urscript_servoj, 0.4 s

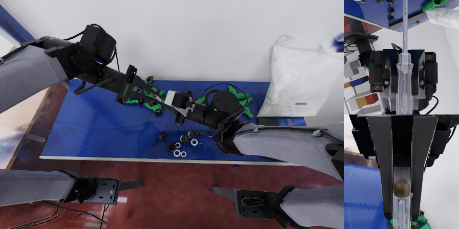R joints 43 100 38 63 -30 -21, 274 62 186, 30 95 1, 89 -29 35, 12. L joints -17 90 73 -54 64 -88, 266 76 217, -12 -90 -43, 89 -29 34, 14. Camera 58 -4 548, 42 6 -90, 7 -100 -4
servoj([0.7430, 1.7424, 0.6575, 1.1064, -0.5197, -0.3670]) # right
rq_move(221) # right
servoj([-0.2961, 1.5733, 1.2734, -0.9383, 1.1172, -1.5324]) # left
rq_move(217) # left

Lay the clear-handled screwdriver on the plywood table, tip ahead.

rq_move(238) # right
rq_move(233) # left
